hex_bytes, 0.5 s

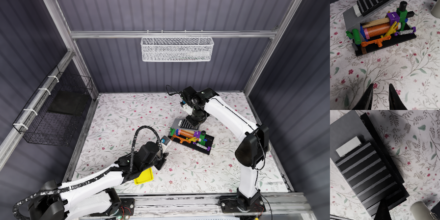R 164 694 473, 9 98 19, 80 -18 58, 0. L 0 738 331, 55 61 56, 71 0 -70, 24. Camera 872, 0 78 63, 100 0 0

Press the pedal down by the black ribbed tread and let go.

76177AA5288D6DA7D4FFF800800800800800800BF6
